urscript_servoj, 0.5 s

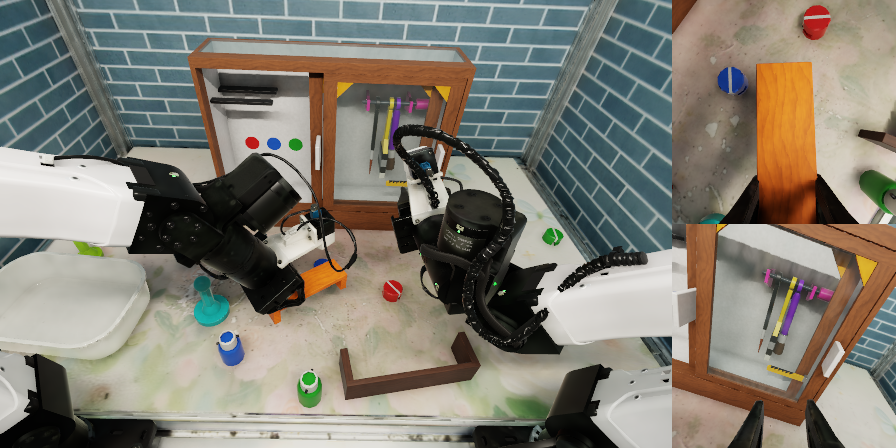R joints 47 71 17 50 41 -16, 303 -139 207, 99 11 -5, 12 -94 31, 30. L joints -53 80 47 -29 1 2, 193 45 100, 28 -39 -88, -82 -57 -1, 39. Camera -118 -12 522, 74 -2 -68, 1 -100 3
servoj([0.8214, 1.2332, 0.3031, 0.8678, 0.7134, -0.2755]) # right
rq_move(174) # right
servoj([-0.9243, 1.3881, 0.8252, -0.5110, 0.0152, 0.0376]) # left
rq_move(148) # left

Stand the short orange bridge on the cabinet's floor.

servoj([1.0284, 1.3011, 0.3050, 0.9573, 0.9143, -0.5996]) # right
rq_move(163) # right
servoj([-0.6737, 1.5397, 1.1515, -0.8444, 0.1901, 0.4587]) # left
rq_move(255) # left
